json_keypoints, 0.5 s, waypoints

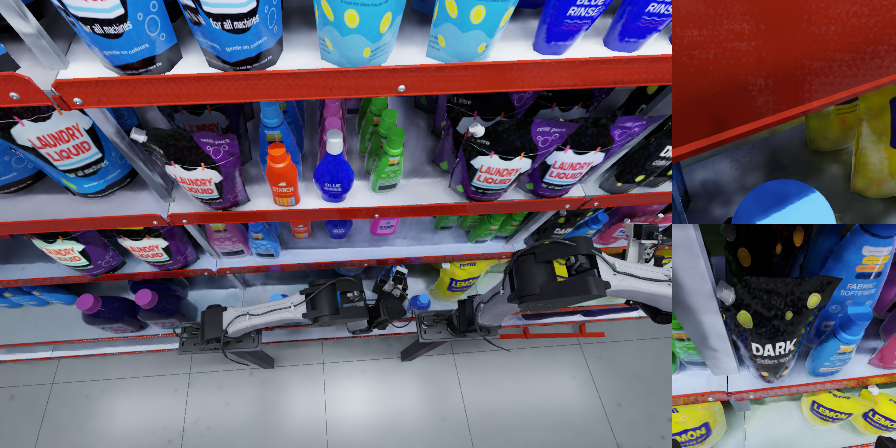R 101 -598 228, 81 -14 -57, -11 -99 8, 92. L 193 -197 -105, 88 -45 -17, -47 -88 -5, 40. Camera -164 21 941, 46 -3 -89, -5 -100 0
{"right": {"points": [3.9, -581.7, 296.1, 107.6, -542.8, 223.4, 94.7, -653.7, 232.0]}, "left": {"points": [87.5, -142.9, -84.5, 178.6, -223.7, -106.1, 206.6, -170.9, -103.1]}}

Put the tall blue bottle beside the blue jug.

{"right": {"points": [4.0, -581.6, 296.2, 107.7, -542.6, 223.6, 94.8, -653.6, 232.2]}, "left": {"points": [47.5, -83.3, -81.4, 152.4, -139.0, -101.3, 160.4, -120.7, -100.1]}}
